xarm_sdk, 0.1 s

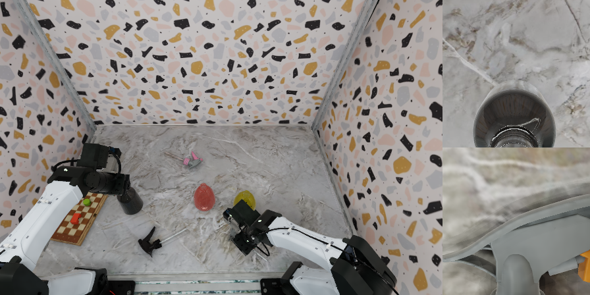R 154 -155 22, 17 16 -97, 71 -71 0, 48. L 298 274 170, 46 -4 -89, -10 -100 0, 60. Camera -129 -60 874, 65 -2 -76, -2 -100 1
right.set_servo_cartesian([153.8, -154.8, 22.4, 179.9, -13.5, 44.9])
right.set_gripper_position(445)
left.set_servo_cartesian([297.9, 274.5, 169.7, -179.9, -27.2, -5.7])
left.set_gripper_position(553)

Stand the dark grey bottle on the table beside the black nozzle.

right.set_servo_cartesian([161.5, -150.4, 80.4, 180.4, -14.4, 45.9])
right.set_gripper_position(447)
left.set_servo_cartesian([309.1, 276.6, 149.9, -179.7, -27.4, -5.2])
left.set_gripper_position(559)
